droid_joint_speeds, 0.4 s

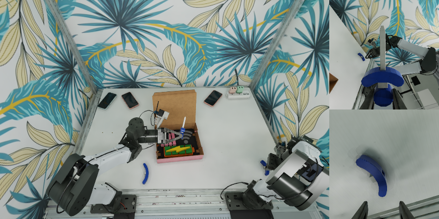R joints -50 74 41 -56 -1 -24, 122 -448 51, 0 1 -100, -45 -89 -1, 40. L joints -32 76 31 45 59 -59, 214 7 249, 0 -100 0, -49 0 87, 23. Camera -128 65 859, 62 0 -78, -2 -100 -2

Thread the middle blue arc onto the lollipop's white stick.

[0.01, 0.09, -0.19, 0.28, 0.00, 0.01, 0.58, 0.00, 0.00, 0.00, 0.00, 0.00, 0.00, 0.82]
